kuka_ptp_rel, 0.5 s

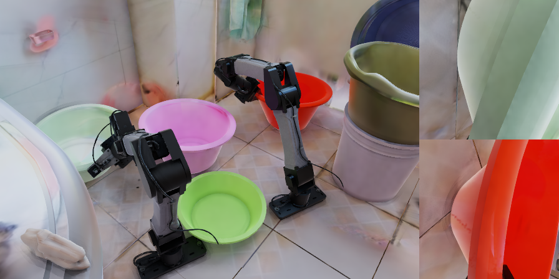R joints 4 119 106 -72 52 1, 422 -332 175, 9 -78 -62, -3 -62 78, 19. L joints 2 78 46 -12 -14 -113, 374 295 139, 68 29 -67, 56 39 73, 21. Camera -491 362 875, 68 -35 -64, -45 -89 0

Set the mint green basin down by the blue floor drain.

R: GRIP(0.0)
L: PTP_REL {A1 -1.16, A2 -0.26, A3 -3.76, A4 0.50, A5 3.56, A6 1.06}
L: GRIP(0.0)
